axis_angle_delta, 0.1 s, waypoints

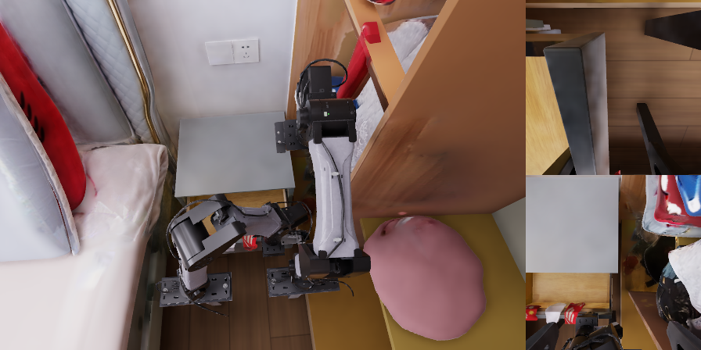R 280 -164 334, 45 1 -89, 1 -100 -1, 92. L 123 -78 -35, -1 3 -100, -100 -1 1, 56. Camera -111 -44 903, 47 -2 -88, -8 -100 -2

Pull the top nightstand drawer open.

right position: 0.0 0.0 0.0; rotation: 0.37 -0.70 -0.62 0.3
left position: -1.0 0.1 3.7; rotation: -0.26 0.94 -0.20 3.0; gripper: 9.2
